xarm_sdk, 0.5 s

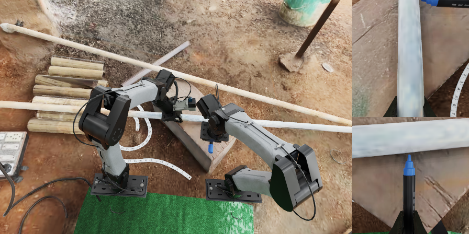R 187 -132 178, 22 -4 -97, -9 -100 2, 12. L 276 -3 166, -2 -55 -84, -100 0 2, 27. Camera -198 11 946, 52 1 -85, 4 -100 2
right.set_servo_cartesian([187.1, -132.5, 178.3, 179.0, -12.9, -5.0])
right.set_gripper_position(114)
left.set_servo_cartesian([275.8, -3.0, 165.6, 178.9, -33.1, -89.6])
left.set_gripper_position(251)

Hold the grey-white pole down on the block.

right.set_servo_cartesian([204.6, -130.2, 182.7, 179.5, -13.7, -4.3])
right.set_gripper_position(0)
left.set_servo_cartesian([276.3, -3.1, 165.5, 178.9, -33.1, -89.6])
left.set_gripper_position(142)
